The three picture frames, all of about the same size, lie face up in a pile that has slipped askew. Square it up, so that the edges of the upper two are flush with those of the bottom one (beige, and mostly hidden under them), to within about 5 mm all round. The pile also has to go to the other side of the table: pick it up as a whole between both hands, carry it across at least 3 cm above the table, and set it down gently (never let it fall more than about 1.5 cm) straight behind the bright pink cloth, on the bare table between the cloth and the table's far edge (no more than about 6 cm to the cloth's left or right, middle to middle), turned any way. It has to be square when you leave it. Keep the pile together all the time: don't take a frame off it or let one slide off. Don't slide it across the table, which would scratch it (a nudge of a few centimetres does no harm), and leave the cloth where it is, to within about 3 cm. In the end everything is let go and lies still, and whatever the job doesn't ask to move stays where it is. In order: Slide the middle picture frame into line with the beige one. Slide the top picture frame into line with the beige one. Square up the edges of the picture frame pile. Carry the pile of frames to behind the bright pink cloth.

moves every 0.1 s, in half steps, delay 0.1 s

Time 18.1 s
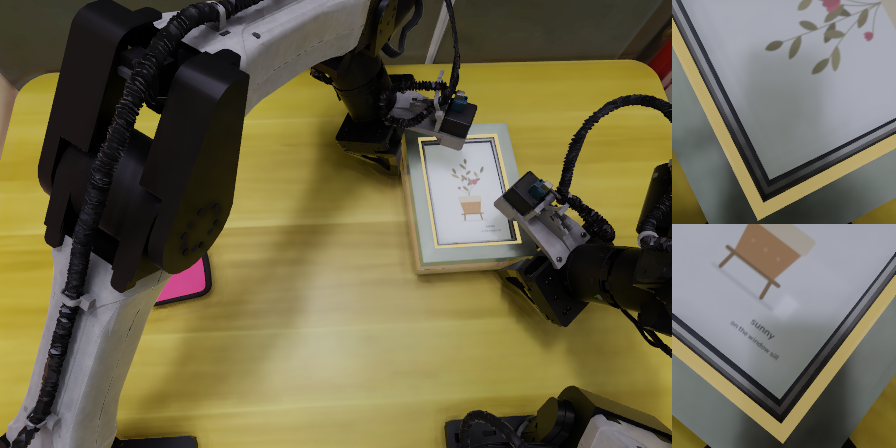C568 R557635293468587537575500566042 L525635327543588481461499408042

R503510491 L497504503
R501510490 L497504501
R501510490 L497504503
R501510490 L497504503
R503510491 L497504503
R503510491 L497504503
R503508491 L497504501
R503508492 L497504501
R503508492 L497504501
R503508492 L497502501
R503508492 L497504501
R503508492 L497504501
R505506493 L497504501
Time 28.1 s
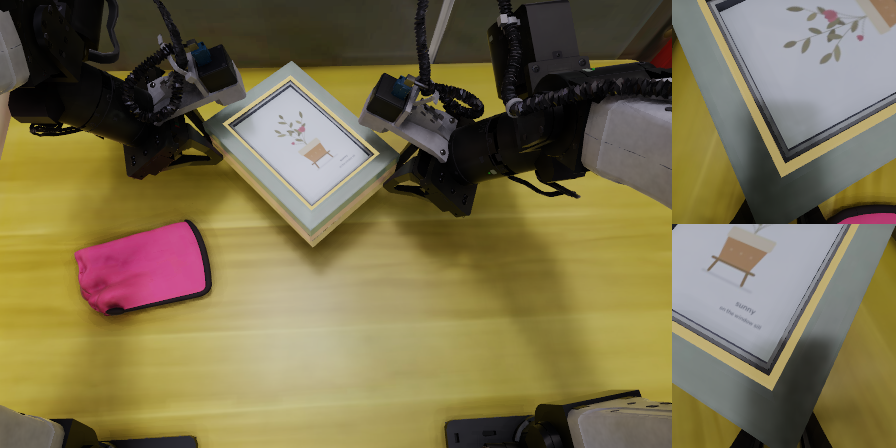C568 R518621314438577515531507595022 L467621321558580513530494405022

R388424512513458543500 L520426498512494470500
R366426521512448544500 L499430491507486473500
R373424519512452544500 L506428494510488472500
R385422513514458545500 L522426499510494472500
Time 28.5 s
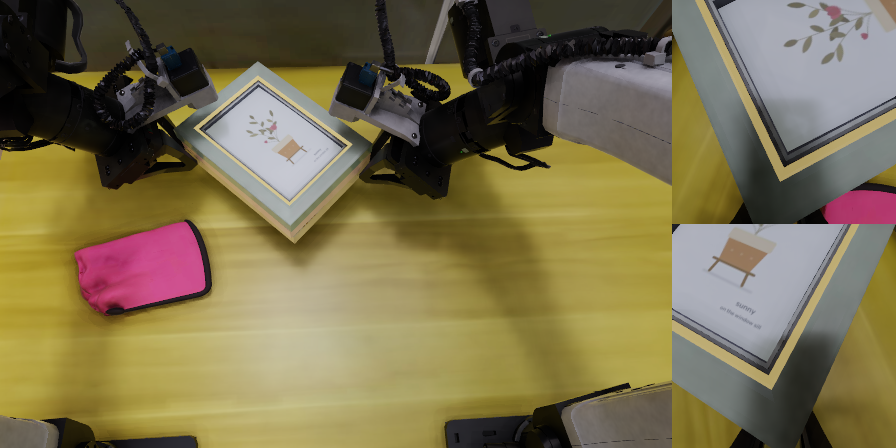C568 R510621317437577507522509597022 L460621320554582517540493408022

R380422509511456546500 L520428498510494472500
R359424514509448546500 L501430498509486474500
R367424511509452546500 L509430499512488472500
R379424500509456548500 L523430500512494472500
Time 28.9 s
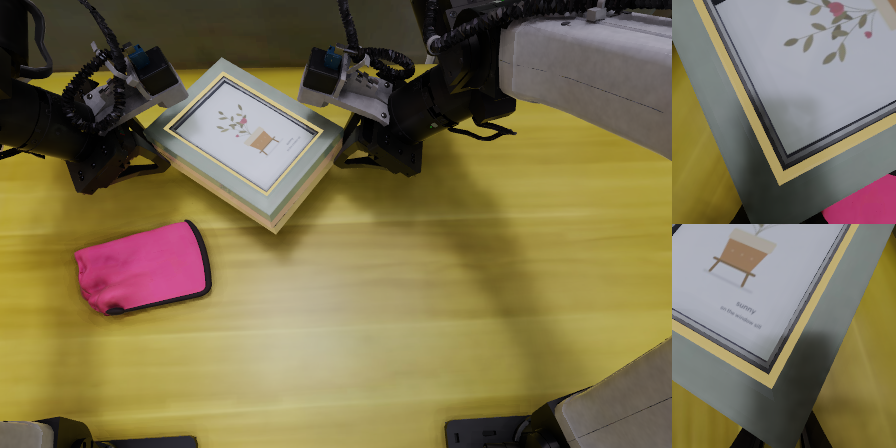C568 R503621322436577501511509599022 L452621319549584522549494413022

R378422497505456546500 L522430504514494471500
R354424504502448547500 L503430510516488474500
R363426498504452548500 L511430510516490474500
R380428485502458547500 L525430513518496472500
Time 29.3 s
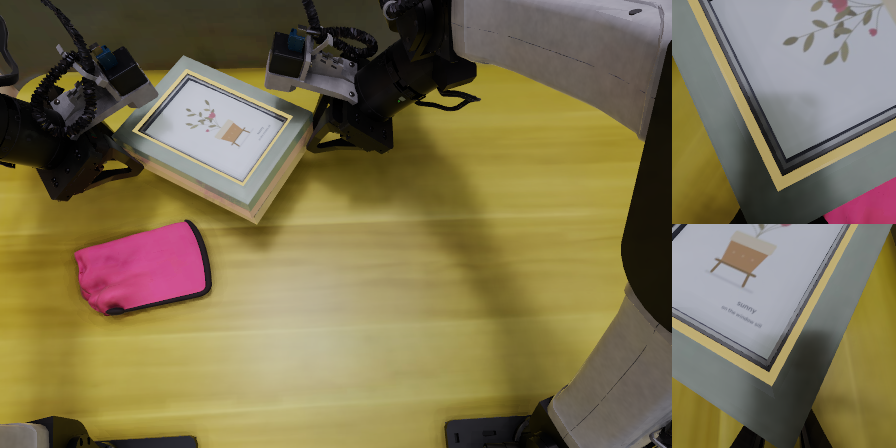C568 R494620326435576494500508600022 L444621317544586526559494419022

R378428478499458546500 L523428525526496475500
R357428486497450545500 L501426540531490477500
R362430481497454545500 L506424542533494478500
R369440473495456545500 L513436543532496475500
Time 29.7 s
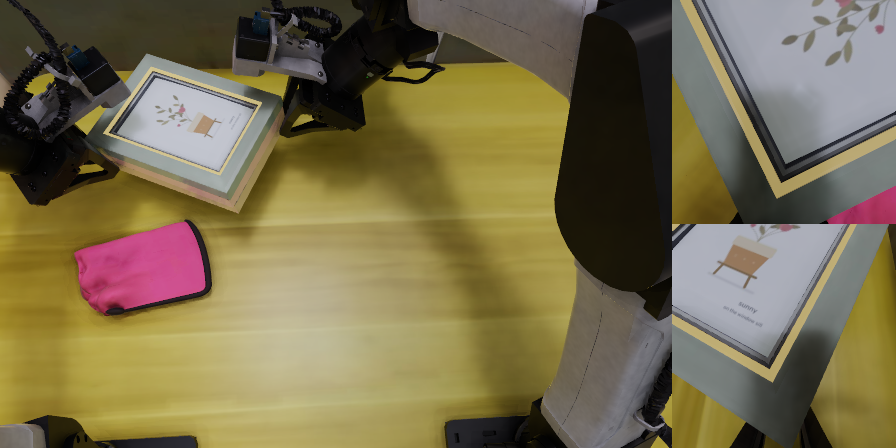C568 R486619331435575488490507599022 L437621317538588529567495426022

R380448462491458544500 L522450540529498472500
R380468475497460544500 L530462540530500468500
R383488482506464544500 L538470543533504467500
R402500476504470542500 L554480546535512468500
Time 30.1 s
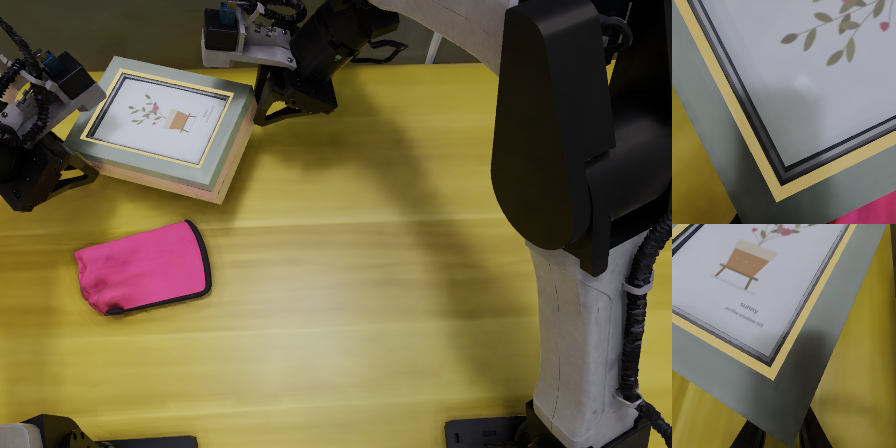C568 R479621334436575483481506598022 L432624316535588531573496432022

R412504478504476542500 L561486549535516468500
R414502472503478541500 L562488552535518468500
R418506467501478540500 L562488552535518468500
R418500467499478538500 L562480552535516468500
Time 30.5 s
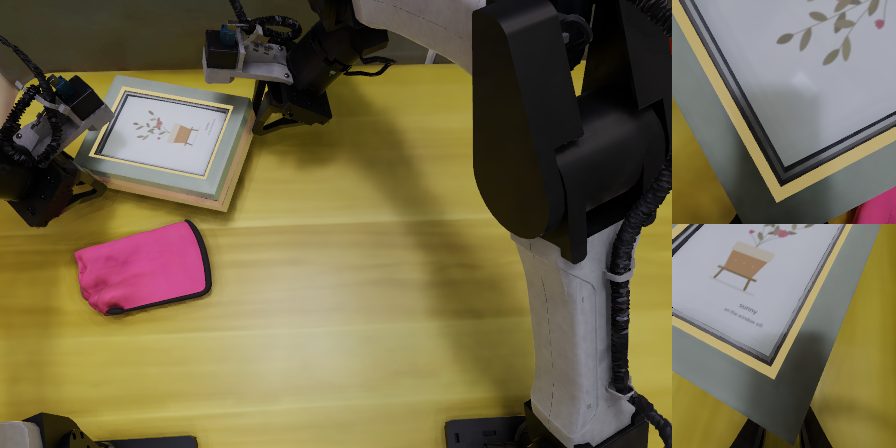C568 R478628335435574483479504598022 L431632315534588532574495433022

R419496465499478538500 L560470553535516468500
R420486463498478537500 L560462553534516470500
R423482460496478537500 L559466548530518468500
R424482456494478534500 L561468545528516469500
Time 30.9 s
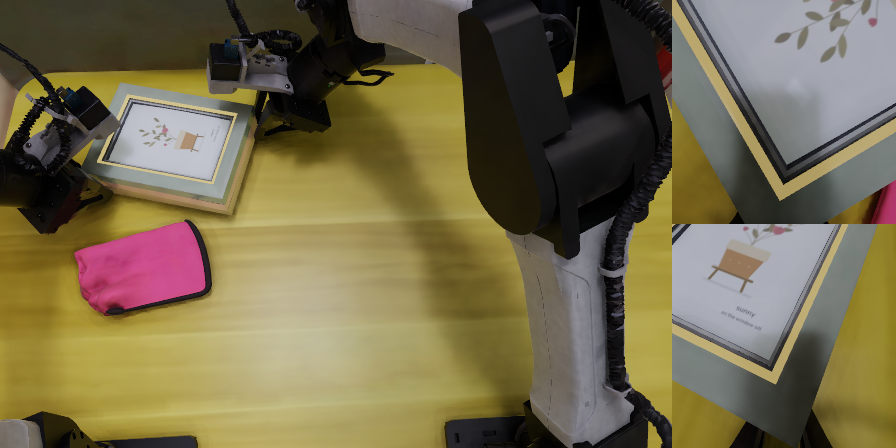C568 R478633337435575485480501598022 L432635315534588533574497433022

R425484455493478533500 L559472542526516469500
R425488453491478533500 L558478540524516468500
R428492451489478532500 L560482536523516470500
R429494450489478530500 L558484533521516469500
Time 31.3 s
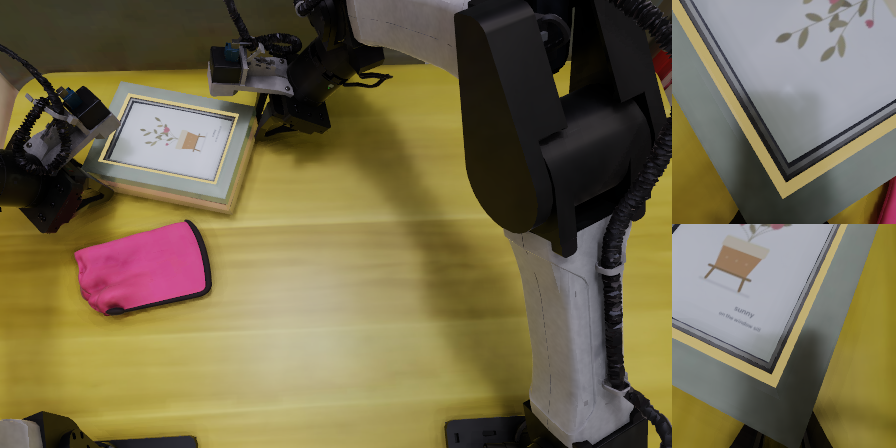C568 R478634337435575486480500598022 L432635316535587534574497433022

R429500448488478530500 L559490531521516471500
R431506448488478528500 L560494529518516472500
R431512448486478527500 L558498529518516472500
R434508445486478527500 L560498521514516473500
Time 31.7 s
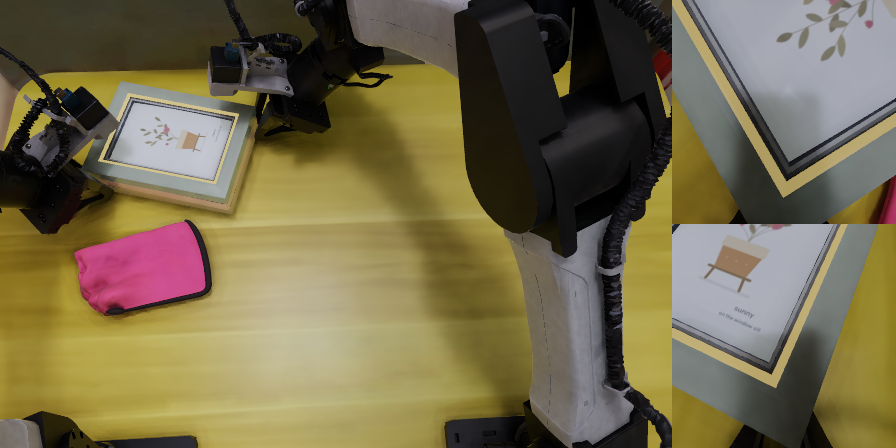C568 R478634337435575486480500598022 L432635316536587535574497433022

R437506444485478524500 L563496514512516472500
R455506446483482519514 L551496505506512477507
R472504448482486515507 L542498496502508482507
R477504452483488513500 L537496496502508484500
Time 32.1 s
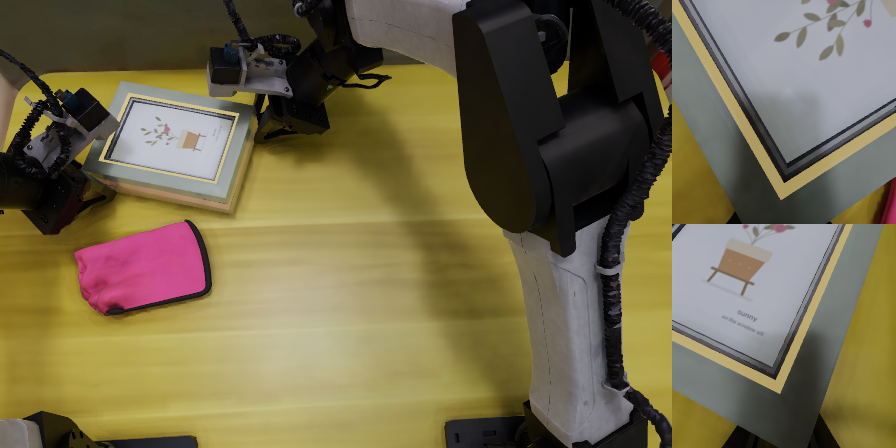C568 R477634337435574485479501598031 L432635316537586536574496433027

R485500469490492511504 L524496498501506490508
R487498476494492511506 L518494498503504492508
R491496484497494509500 L511494500503502497500
R494492494501496509500 L504496501502500501500
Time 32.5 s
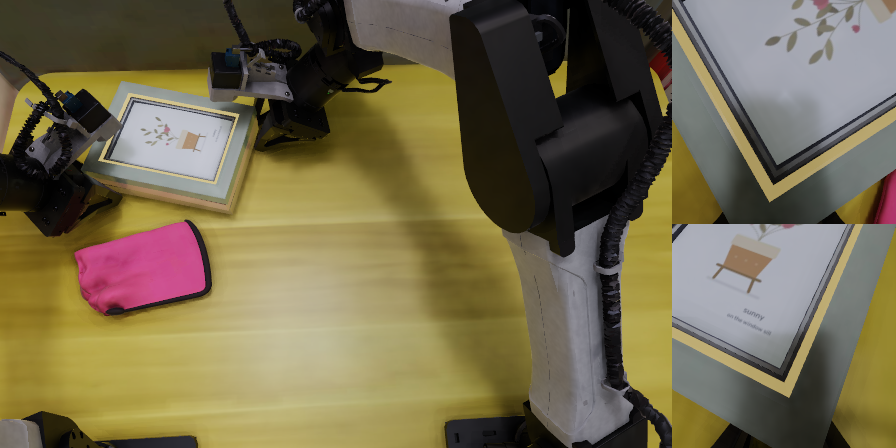C568 R477635336435574484478502598037 L433635315538585536573495432036

R496490499501496509500 L499496502
R496490499501496509500 L497494501501500503500
R496494492500496506514 L498494506503500503514
R496496486498496506514 L497494508506500502514
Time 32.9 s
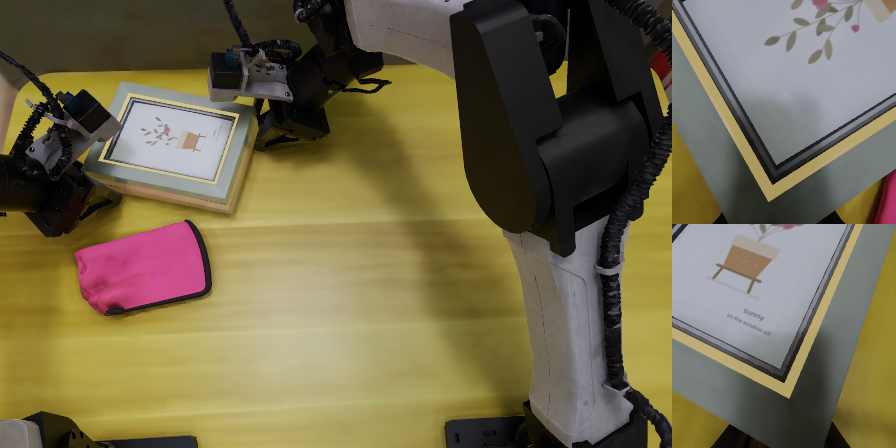C568 R477635336434574484478501598040 L433635315538585536573495432040

R500500481494496504507 L495494513508500503507
R500500483495496502500 L493494514509500505500
R499500485497496503500 L493494514509500505500
R499500485497496503500 L493494514507500505500
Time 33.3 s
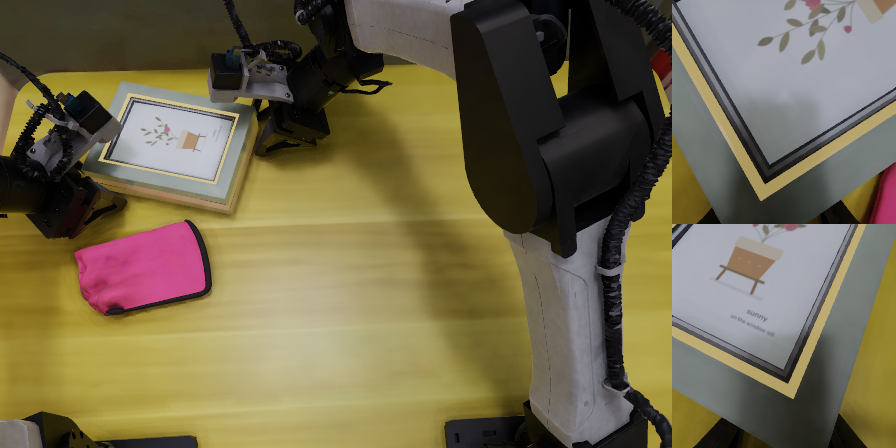C568 R477635335434573484478501598050 L434635315539585536573495432050

R499500485497496503500 L493494514507500505500
R499500485495496502500 L493494514507500505500
R499500485495496502500 L493494514507500505500
R501500485495496502500 L493494514507500505500
R501500485495496502500 L493494514507500505500
R501500485495496502500 L493494514507500505500
R499500485495496502500 L493494514507500505500
R499500485495496502500 L493494514507500505500
R499500485495496502500 L493494514507500505500
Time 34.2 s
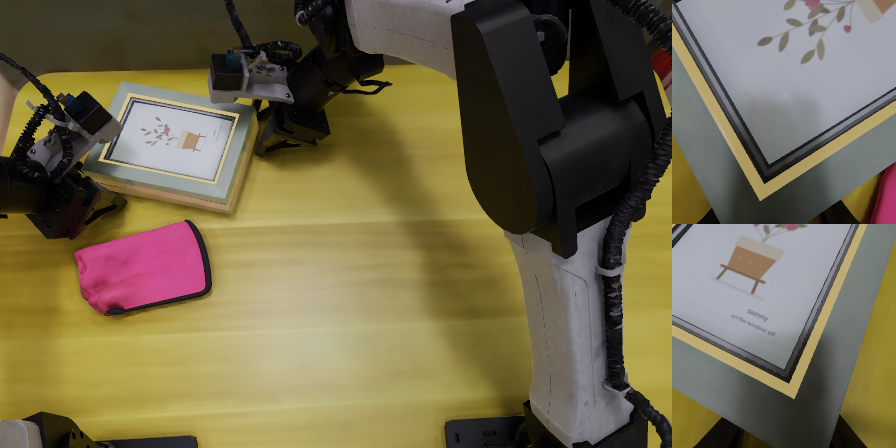C568 R477635335434573484478501598050 L434635315538585536573496432050

R501500485495498502500 L493494514507500505500
R501500485495498502500 L493494514507500505500
R518496485494498498508 L487490502500500511508
R536492483493500491508 L481486489494502517508
R543476486495498490516 L476472477486502523517
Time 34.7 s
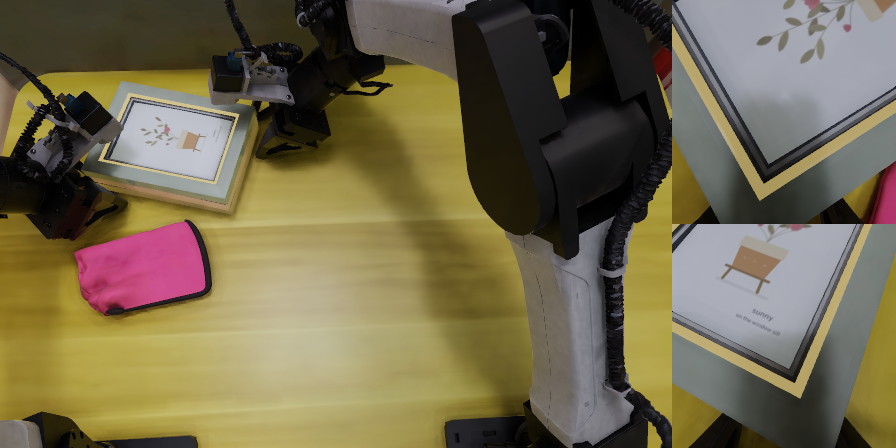C568 R478635335434573484477501597056 L433635314538586535573496432055

R552458491498500487512 L473456467481500525513
R539438491499500485509 L476434472481498523509
R522420493502498484500 L481414487486498521500
R506406496505498487500 L492398510499502508500
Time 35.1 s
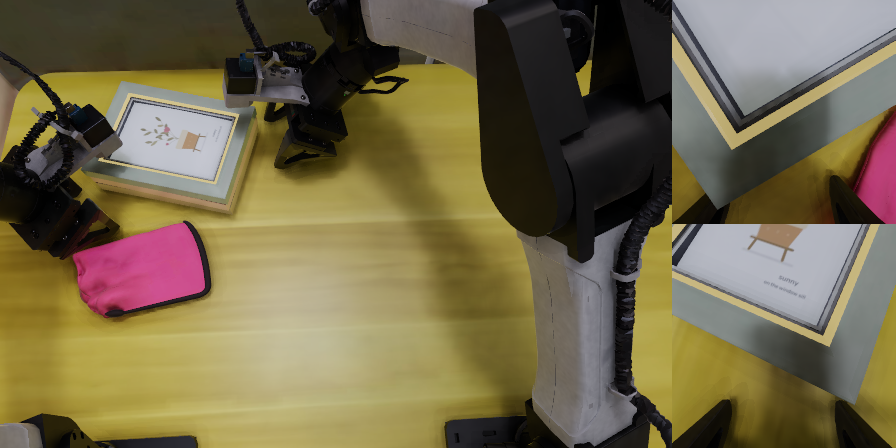C568 R484633332440578481478507597071 L430634308527593523574495433071

R499396504510496489500 L502390520509502499500
R494412504510496497500 L504412525512500496500
R485430505508496503500 L503430527514500496500
R483450505506496506500 L502444530516500497500
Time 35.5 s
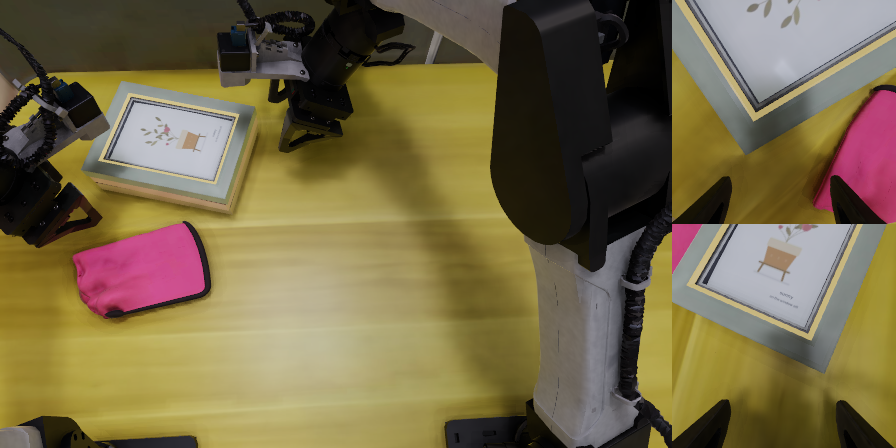C568 R486625334445582483479506598072 L429625307525595520573495432072

R484458503506496506500 L501448532518500498500
R484462503506496506500 L501450534520500498500
R484462503506496506500 L501450534520500498500
R483462505506496506500 L501450534520500498500
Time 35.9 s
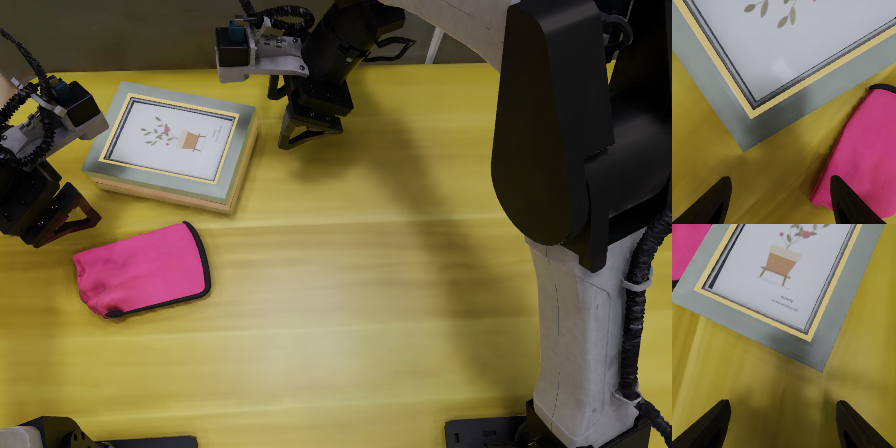C568 R486623334446582483479506598072 L430625307525595519573494432072

R483462505506496506500 L501450534520500498500
R483462507508496507500 L501450534520500498500
R483464505506496506500 L501450534520500498500
R483466505506496506500 L502454530518500498500
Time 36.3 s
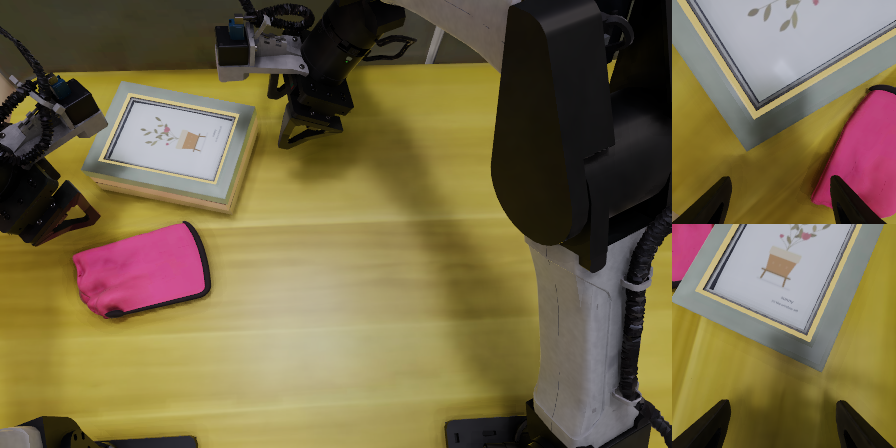C568 R486623334446582483479506598072 L429623308524595521573496432072

R483466505506496506500 L505468521512500496500
R483466505508496507500 L507486509505500493500
R483466505508496507500 L507496505502500494500
R483466505506496506500 L505496504
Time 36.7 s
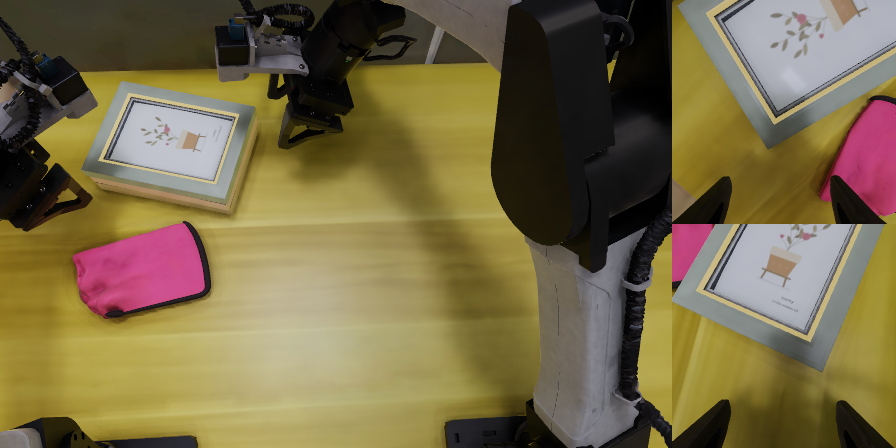C568 R486623334446582483479507598072 L429619311524594526573500432072

R483466505506496506500 L504496506
R483466505508496507500 L504496506
R483466505508496507500 L504496506
R483466505508496507500 L504496506
R483466505508496507500 L504496506
R483466505508496507500 L502496505
R483466505506496506500 L502498505
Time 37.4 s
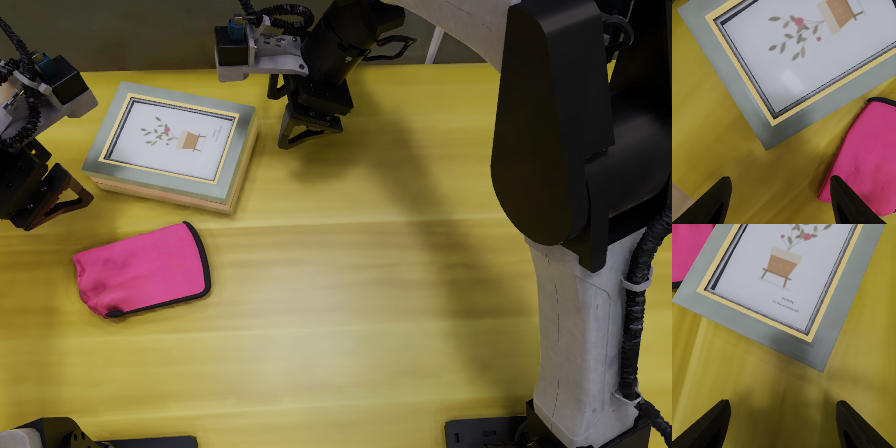C568 R485623333446582483479506598072 L429619311525593526573500432072

R487468506506498506500
R493476502504498506500
R497486497
R497488497
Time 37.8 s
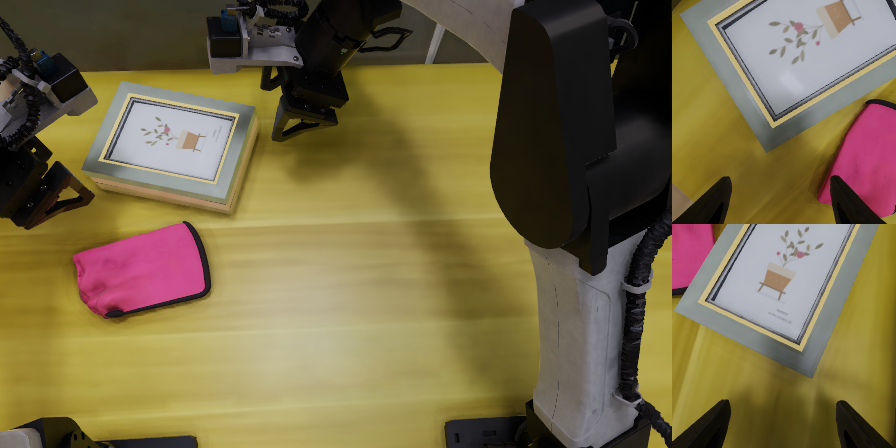C568 R484620335445582485478503597072 L430619311526593527573500432072

R497490497
R497490497
R497490497
R497492497
R497492497
R497492497
R497494497
R497496497
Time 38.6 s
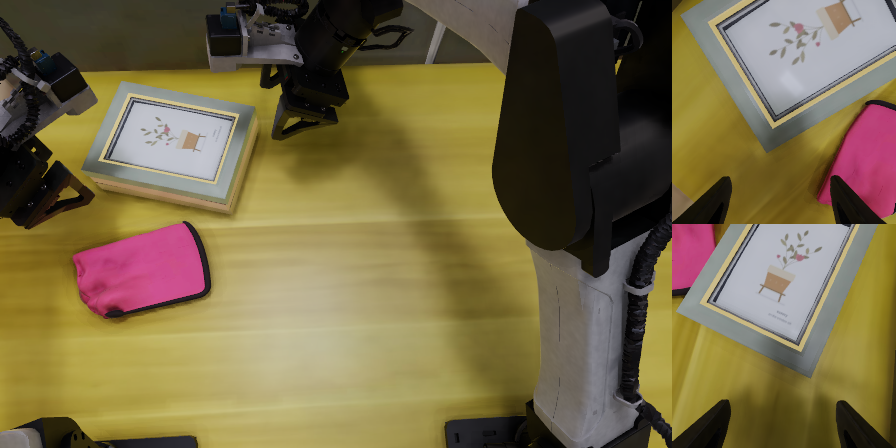C568 R484619335444582485478502597072 L430618311526593527573499432072

R497496497
R499496497
R497496497
R497496497
R497496497
R497496497
R499496497
R499496497
R499496497
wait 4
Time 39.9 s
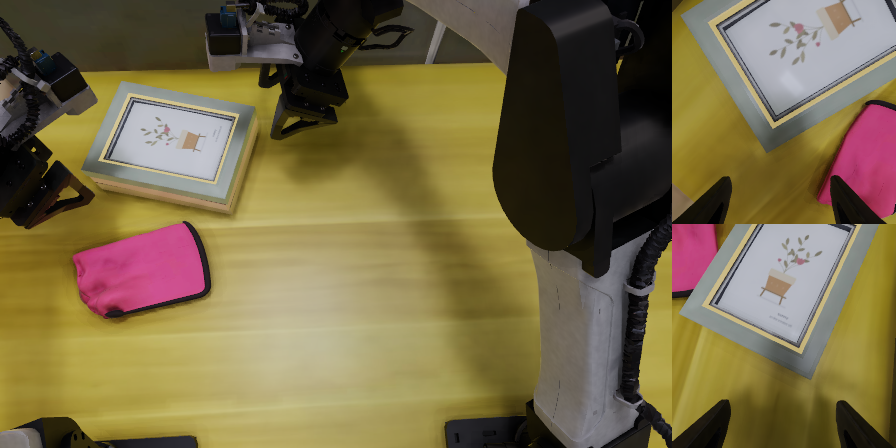C568 R484619334444581485477502597072 L430618311526593527573499432072

hold
hold
hold
hold
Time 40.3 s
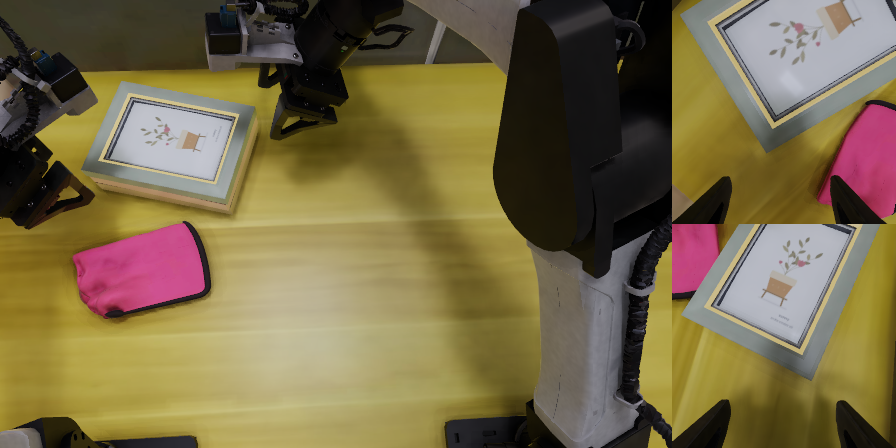C568 R484619334443581485477503597072 L430619311526593527573499432072

hold
hold
hold
hold
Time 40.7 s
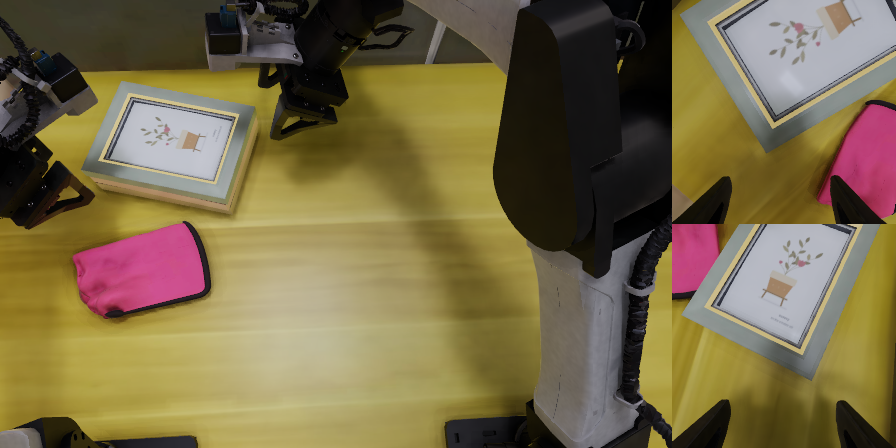C568 R484619334443581485477503597072 L430619311526593527573499432072

done
